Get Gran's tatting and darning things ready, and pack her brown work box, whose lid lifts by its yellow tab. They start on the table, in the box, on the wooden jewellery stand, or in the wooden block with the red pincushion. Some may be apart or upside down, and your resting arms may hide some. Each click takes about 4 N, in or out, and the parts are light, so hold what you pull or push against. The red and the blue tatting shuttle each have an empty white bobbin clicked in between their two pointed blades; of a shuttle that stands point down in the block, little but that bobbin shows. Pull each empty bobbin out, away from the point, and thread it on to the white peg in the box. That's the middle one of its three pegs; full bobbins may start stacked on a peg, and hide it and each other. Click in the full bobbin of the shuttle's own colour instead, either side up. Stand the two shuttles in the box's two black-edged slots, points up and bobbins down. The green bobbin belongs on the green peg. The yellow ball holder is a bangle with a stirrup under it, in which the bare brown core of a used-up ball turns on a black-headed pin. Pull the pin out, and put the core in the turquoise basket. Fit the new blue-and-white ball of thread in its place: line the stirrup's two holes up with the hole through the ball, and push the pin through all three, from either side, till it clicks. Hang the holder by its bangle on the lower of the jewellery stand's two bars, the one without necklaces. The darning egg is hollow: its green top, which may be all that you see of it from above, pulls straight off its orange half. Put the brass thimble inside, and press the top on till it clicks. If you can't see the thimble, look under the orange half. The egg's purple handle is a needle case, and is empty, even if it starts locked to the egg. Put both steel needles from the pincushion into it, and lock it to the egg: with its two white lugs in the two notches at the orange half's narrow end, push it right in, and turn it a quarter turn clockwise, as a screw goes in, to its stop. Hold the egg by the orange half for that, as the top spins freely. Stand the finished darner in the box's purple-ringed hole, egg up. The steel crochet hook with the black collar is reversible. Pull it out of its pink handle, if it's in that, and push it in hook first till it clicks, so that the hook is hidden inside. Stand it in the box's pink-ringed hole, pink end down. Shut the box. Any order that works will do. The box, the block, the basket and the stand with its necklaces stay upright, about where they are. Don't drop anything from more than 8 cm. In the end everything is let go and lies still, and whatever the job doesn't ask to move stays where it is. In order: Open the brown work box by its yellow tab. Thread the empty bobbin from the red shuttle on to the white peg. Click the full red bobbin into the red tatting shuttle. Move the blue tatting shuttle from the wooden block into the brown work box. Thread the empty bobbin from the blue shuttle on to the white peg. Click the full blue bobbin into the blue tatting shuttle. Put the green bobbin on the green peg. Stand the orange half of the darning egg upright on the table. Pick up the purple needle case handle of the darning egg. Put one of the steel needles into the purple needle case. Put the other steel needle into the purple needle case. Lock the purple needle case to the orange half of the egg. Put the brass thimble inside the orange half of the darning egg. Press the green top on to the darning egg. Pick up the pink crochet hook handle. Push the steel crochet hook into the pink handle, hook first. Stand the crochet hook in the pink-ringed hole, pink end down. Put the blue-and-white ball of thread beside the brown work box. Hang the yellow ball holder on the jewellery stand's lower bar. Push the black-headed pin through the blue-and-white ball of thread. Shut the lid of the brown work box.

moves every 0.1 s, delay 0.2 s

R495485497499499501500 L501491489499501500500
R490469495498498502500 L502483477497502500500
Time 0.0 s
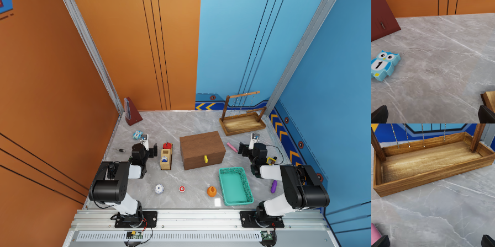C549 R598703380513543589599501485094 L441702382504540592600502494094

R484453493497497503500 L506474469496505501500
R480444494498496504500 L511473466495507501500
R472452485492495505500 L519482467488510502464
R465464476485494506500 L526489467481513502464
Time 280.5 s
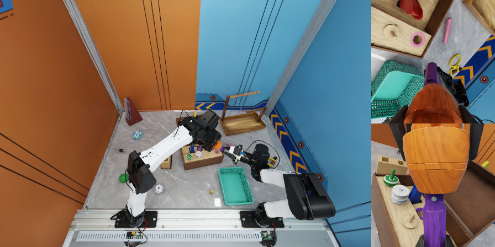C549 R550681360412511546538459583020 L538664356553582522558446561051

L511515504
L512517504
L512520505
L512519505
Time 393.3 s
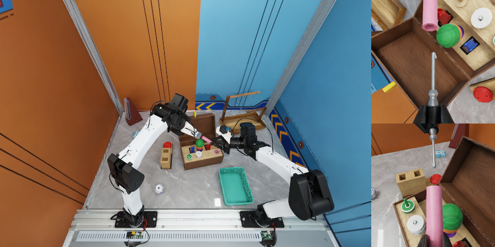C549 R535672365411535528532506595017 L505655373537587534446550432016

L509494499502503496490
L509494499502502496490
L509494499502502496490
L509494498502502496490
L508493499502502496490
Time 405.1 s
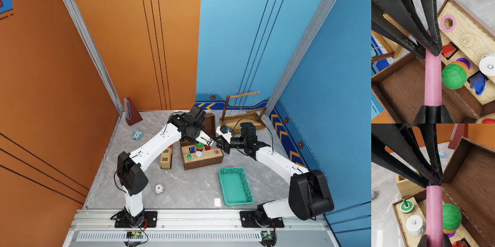C549 R535672365411535528532506594017 L522664368541585534446552434016

L497498499
L497498499
L497499499
L497498499
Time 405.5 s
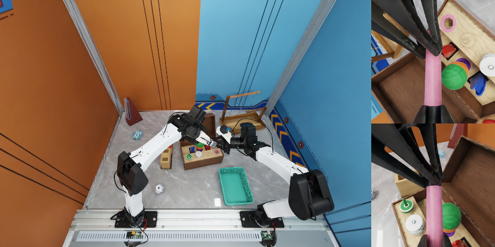C549 R535673365411535529533506594017 L522664368541585534446553435016

L497498499
L497498499
L497498499
L496498499
L497498499
L497498499
L497498498500500501524
L497498498500500501524
L497498498500500501520
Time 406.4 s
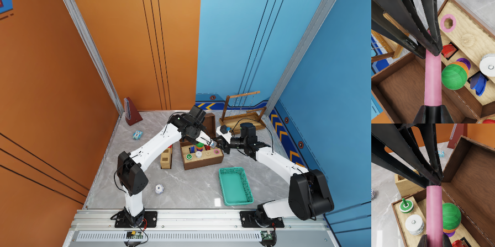C549 R535673365411535529533506594017 L522664368541585534446553435017

L497498499
L492488494499499500500
L487479489
L482472483495491495500
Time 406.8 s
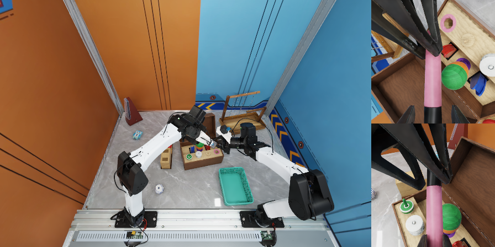C549 R535672365411535528532506594017 L522664368541585534446553435038

L479464479492484490500
L478466479486475484500
L478473481481468480500
L481483485475461477500
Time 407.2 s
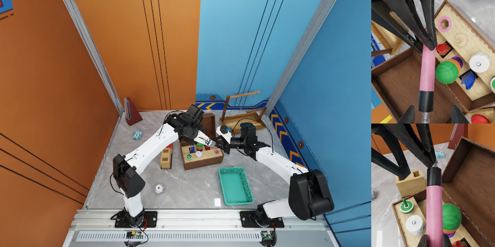C549 R535672365411535528532506594017 L519659364542585533453551428038

L484492487470457475500
L488497489467455473500
L491497491466454472500
L493495494466453471500
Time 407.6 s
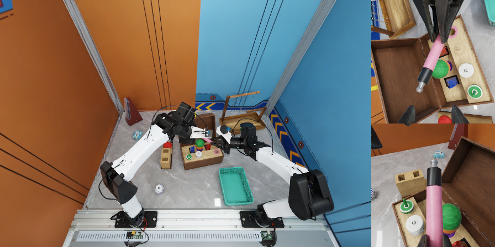C549 R535672365411535528532506594017 L513653360548582532493540409038

L497491497466453471500
L498491500466454471500
L500492501465454471500
L500494502464455471500
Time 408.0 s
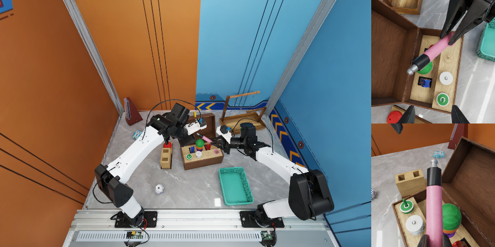C549 R535672365411535528532506594017 L510653359553579529542505409039

L501494503464455471500
L503494506464456472500
L504494507463456472500
L506495509464458473500
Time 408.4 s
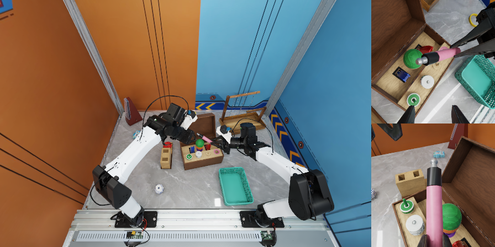C549 R535673365411535528532506594017 L509654359560575527573463442039

L507497510464460475500
L510500514467464477500
L513502518469467478500
L517509519474473482500
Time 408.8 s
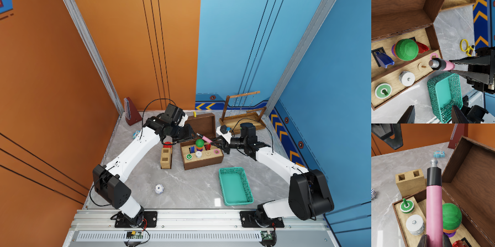C549 R535673365411535528532506594017 L510655361565571527575434492039

L520515519477479486500
L521519517485486491500
L521519515491492494500
L515513511496495497500
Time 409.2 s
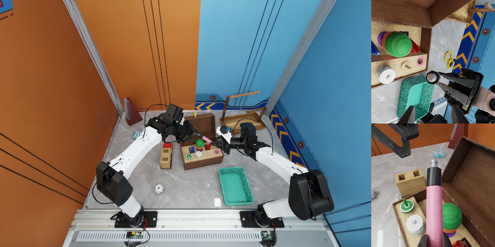C549 R535673365411535528532506594017 L514657365570566528560425528039

L510507508498498498500
L505504506
L503504505
L503504505
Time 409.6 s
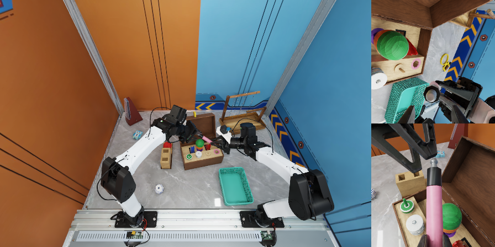C549 R535673365411535528532506594017 L517661367571565527556425535039

L503505505
L503505505
L503505505
L503505505
L502505505
L502505504
L502505504
L503505504
L503505504
L502505505
L502505505
L502505504
L503505504
L503505504
L502505504
L502505504
L502505504
L502505504
L502505504
L502505504
L502503503
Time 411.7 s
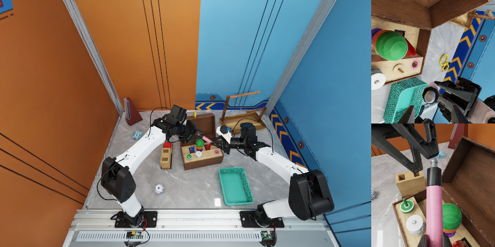C549 R535673365411535528532506594017 L517661367571565528555425535039

L501501502
hold
hold
hold
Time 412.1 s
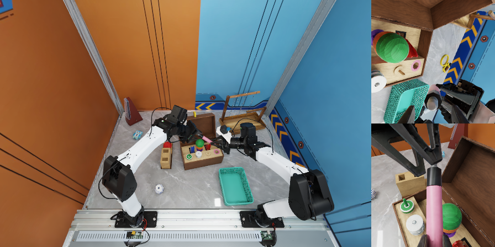C549 R535673365411535528532506594017 L518662368570566527556425536039

L504502502
L506506504500499498500
L508509506
L510512505499499498500
L508509503
L505506502
L502503500
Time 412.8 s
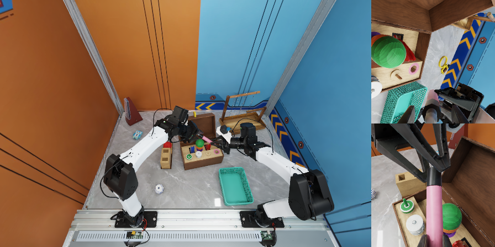C549 R535673365411535528532506594017 L520664370571564528554424537039

hold
L500503499
L500503498
L500503498
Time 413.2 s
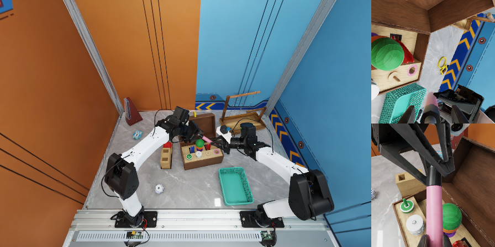C549 R535673365411535528532506594017 L521664370572564528553424537039

L500503498
L500503498
L500503498
L500502498
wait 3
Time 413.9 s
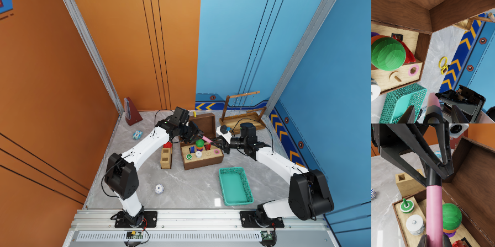C549 R535673365411535528532506594017 L520665370572564528554424537039

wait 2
L500500500500500500462
L499500500500500500462
L500499500500500500483
L499500500500500500484
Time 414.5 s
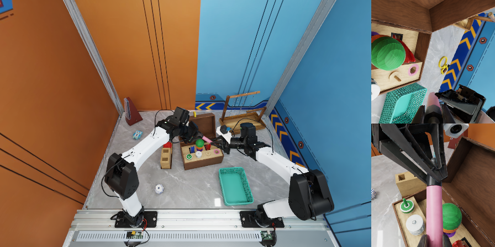C549 R535673365411535528532506594017 L521665370572564528554424537018

L499500500500500500484
L499500500500500500484
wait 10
R500499500500500500520
R500499500500500500520
R500499500500500500517
hold
R501499500 L500498500
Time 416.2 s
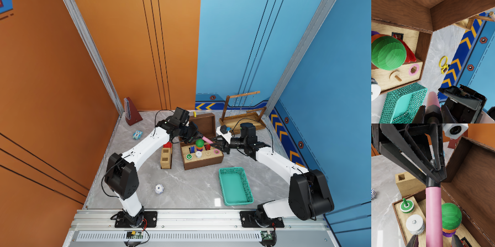C549 R535673365411535528532506594035 L521666370572564527554424537017

R502499500 L500498500
R514494496 L503498500504502502490
R525490491 L505498499506504504490
R532492490494503499500 L513499499514511511490
R530497489488505499500 L519498499521517516490
R527506492478512499500 L526498501529523522490
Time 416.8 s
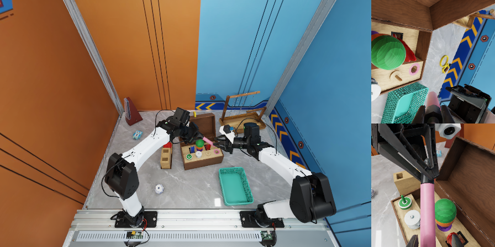C549 R541671365412535531535506593035 L522666369571565527556424534017

R527512496470518499500 L527501502533527526490
R532517500463526499500 L526505502536530530490
R537520503458533498500 L524506503537532533490
R541523504456538498500 L521507503536533534490
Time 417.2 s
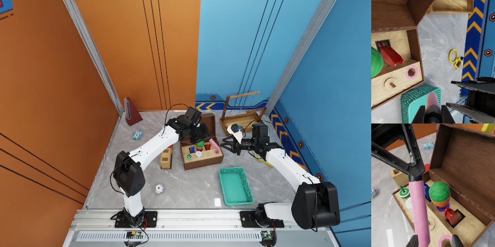C549 R550672363417542535547521586035 L532664367567570527572431499017

R543524503455542498500 L519507504535533534490
R545525503456544498540 L515507504531530532490
R546526503456547498540 L512507504528528530490
R548528503458549498539 L506511505522522525490
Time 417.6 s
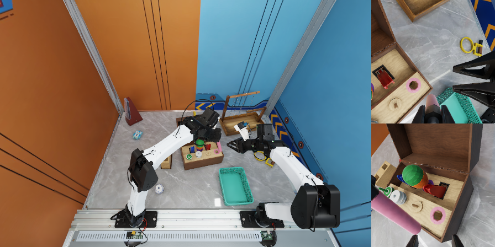C549 R562678364432559543573547550045 L543664365557576530579460452017

R549531503458550497519 L502514505518517521490
R550532501460552496510 L497520506512510515490
R551531501463553495500 L498523507508505510490
R552530500466555493500 L498519508505502506490
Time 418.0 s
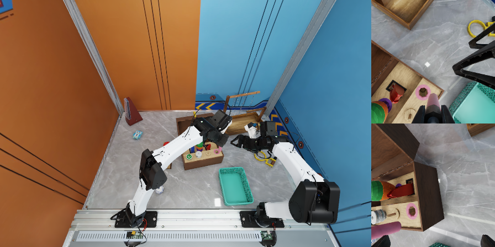C549 R574683365453577543584554493093 L548666364549581534569488429017

R553530499468556492500 L499510507504500503490
R554529499471557490500 L502498508505500500490
R556529498473558488500 L502496508505499500490
R556527497476557485500 L501497507504499500490
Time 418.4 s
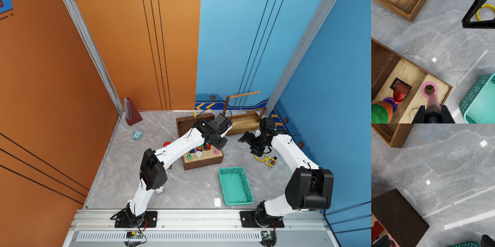C549 R587690367478592534568539438093 L547672364544583533567494426017

R555526496478556483500 L501498507504499500490
R551523494481551482500 L501497506504499500490
R548521492484547482500 L501498506504499500490
R541519490487538483500 L500498506503498500490
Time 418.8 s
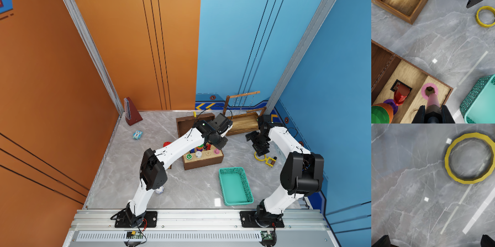C549 R600698369503598518529517406093 L547672365545583534567494426017

R535518489489530485500 L500498506503498500490
R527520489491520489500 L500497506503498500490
R521523490493512492500 L500497506503498500490
R516518492494507494500 L500497506503498500490
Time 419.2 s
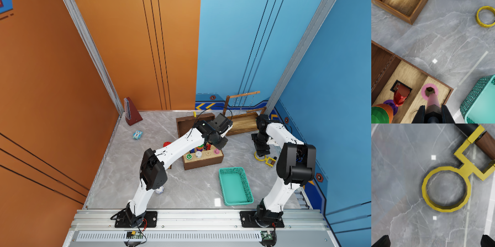C549 R609703370519598506496507400093 L547672365545583534567494426017

R511514491494504495500 L500497506503498500490
R508511491494503496500 L500497506503498500490
R507510490493502496500 L501497505503499500490
R507511489493502496500 L501497504
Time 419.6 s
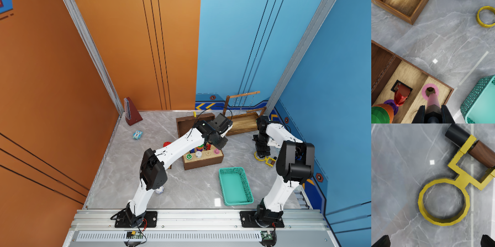C549 R612706370522597504489507401093 L547672365544583534567495426017

R507511489493501496500 L501497503
R506511489493501496500 L501498502
R506510489493501496500 L502498502
R506510489493501496500 L502498502
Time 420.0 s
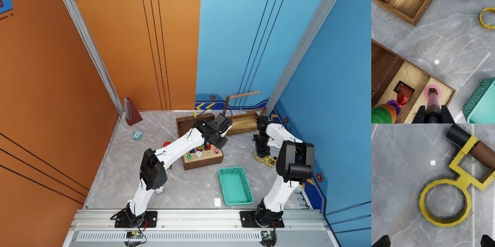C549 R612706371522597505489507401093 L547672366544583536568496426017

R506510489493501497500 L501498502
R506510488492501497500 L502498501
R505510488492501497500 L502498501
R506510488492501497500 L502498501
R506510489493501497500 L501498502
R506509489493501497500 L502498501
R506509489493501497500 L502498501
R506509488492501497500 L501498501
R506510488492501497500 L501498501
R506510488492501497500 L501498501
R506510489493501497500 L501498501
R506509489493501497500 L501498501
R506509489493501497500 L501498501
R506510488492501497500 L501498501
R506510488492501497500 L501498501
R506510488492501497500 L501498501
R505510489493501497500 L502500502
R506510489493501497500 L503503503501500499490
R505508490493501497500 L503505504
R505507491494501497500 L502509504
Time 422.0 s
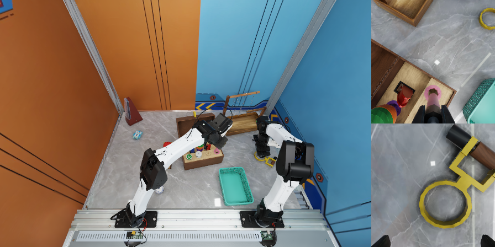C549 R613707371523597504489507401093 L547671366544582536568497426017

R504507491494501497500 L500513502
R504506491495501498500 L499515501
R504506491495501498500 L500513501
R503506491495501498500 L500510502501500500490
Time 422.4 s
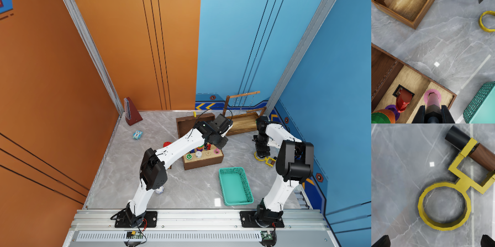C549 R613707371524597503489506401093 L548672367545581537568496426017

R503506491495501498500 L500510502
R503506491495501498500 L499510501
R503506491495501498500 L499507500
R503506491495501498500 L499504500
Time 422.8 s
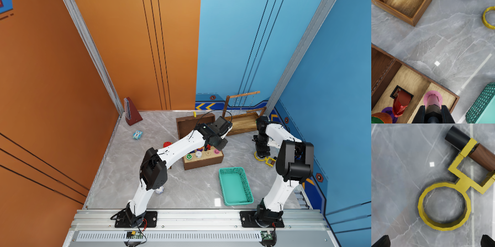C549 R613707371524597503488506401093 L548677367544582537568497426017

R503505492495501498500 L499504500
R502504493495500499500 L499503500
R501502495497500499500 L498502500
R501500497 L498501500
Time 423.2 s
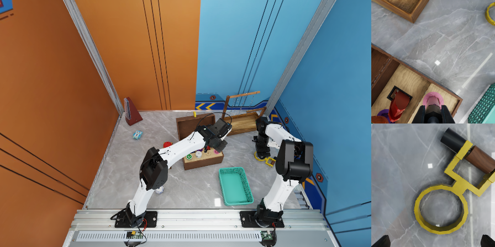C549 R613708369525597501488504401093 L548681367544582537568497426017

R501500498 L498501499
R501500498 L498500499
R500500498 L499499499
R500500498 L498499500
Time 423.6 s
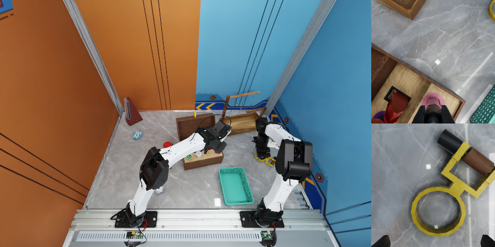C549 R614709369525597500488503401093 L548684367543583536568497426017

R500500498 L498499500
R500500498 L499499500
R500500498 L499497500
L500497500502500497490
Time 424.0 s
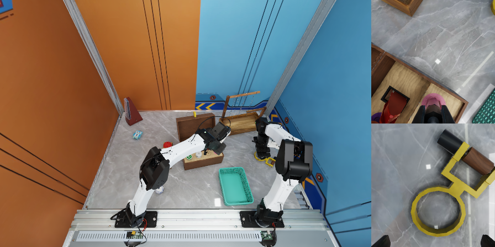C549 R614709369526597500488503401093 L548687367543583536568497426017

L499497500502500497490
L500497500502500497490
L499496500
L499496500501500498490
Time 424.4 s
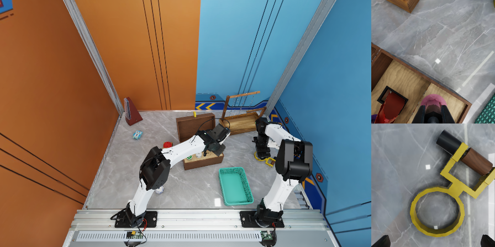C549 R614709368526597499488502401093 L548690367543583536567497426017

L498497499
L499497498
L499498499
L498497499
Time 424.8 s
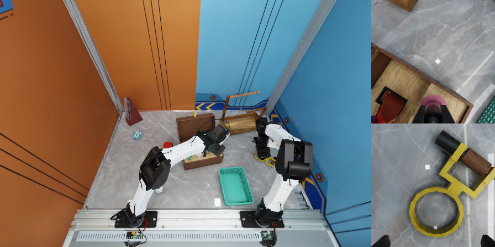C549 R614709368526597499488502401093 L548691367543583536567497426017

L498497499
L498497499
L498497499
L499497499
L499497499
L499498499
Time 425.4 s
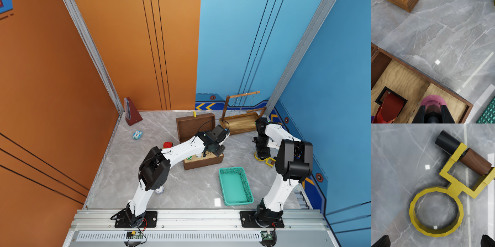C549 R614709368526597499488502401093 L548691367544582536567497426017

L499497499
L499497499
L499498499
L499497499
L498498499
L499497499
L499497499
L499497499
L499497499
L498498499
L499498499
L499498499
L499498499
L499498499
L498498499
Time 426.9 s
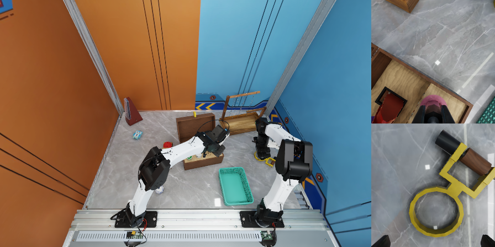C549 R614709368526597499488502401093 L548691367544582537567497426017

L499498499
L499498499
L499498499500500500516
L499498499500500500516
L499498499500500500514
L498498499
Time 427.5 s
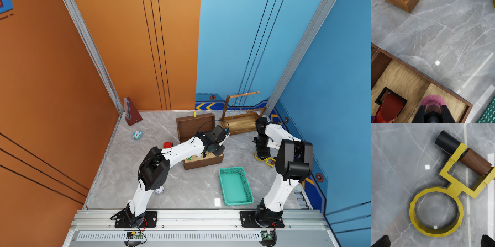C549 R614709368526597499488502401093 L548691367544582537567497426025

L498495499
L499493499
L498478499
L498465498
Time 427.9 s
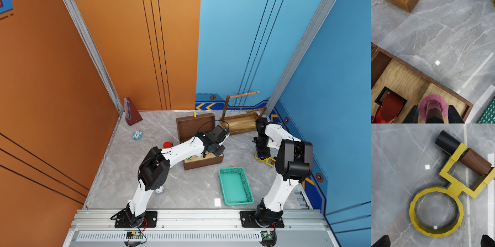C549 R614709368526597499488502401093 L547691367544582537567497426032

L487462493498499503500
L476468487496499506500
L455485474491498513500
L441497468488498518500
